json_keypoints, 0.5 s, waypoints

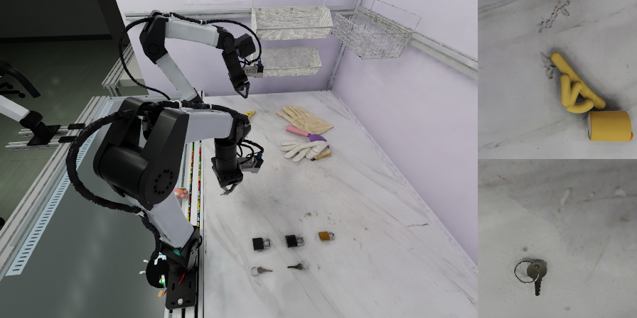R 129 -101 68, -2 -2 -100, 29 -96 2, 39. L 235 367 122, 32 5 -95, 14 -99 -1, 65. Camera 126 -501 615, 7 68 -73, 99 -10 0
{"right": {"points": [131.6, -98.6, 187.9, 120.5, -73.1, 67.5, 137.6, -129.8, 68.4]}, "left": {"points": [196.3, 361.2, 235.1, 241.0, 325.6, 121.5, 229.0, 409.3, 122.0]}}

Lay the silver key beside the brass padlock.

{"right": {"points": [120.1, -79.8, 194.3, 112.9, -52.2, 73.8, 125.9, -111.2, 74.7]}, "left": {"points": [196.4, 361.1, 235.0, 241.1, 325.6, 121.4, 229.1, 409.0, 121.8]}}
